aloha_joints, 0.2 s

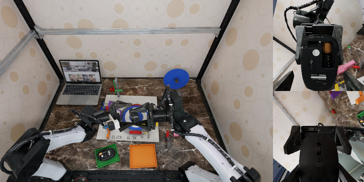R joints 28 61 53 -17 -55 102, 198 -49 302, 7 97 -25, -57 -16 -80, 61. L joints -37 84 36 61 48 45, 226 -28 280, 6 -99 14, -58 -15 -80, 93. Camera -135 -54 879, 65 0 -76, -1 -100 0
[-0.653, 1.469, 0.628, 1.061, 0.843, 0.781, 1.00, 0.492, 1.061, 0.927, -0.304, -0.961, 1.782, 0.65]

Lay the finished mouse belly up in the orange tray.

[-0.675, 1.487, 0.647, 1.075, 0.834, 0.796, 1.00, 0.492, 1.057, 0.937, -0.305, -0.960, 1.771, 0.21]
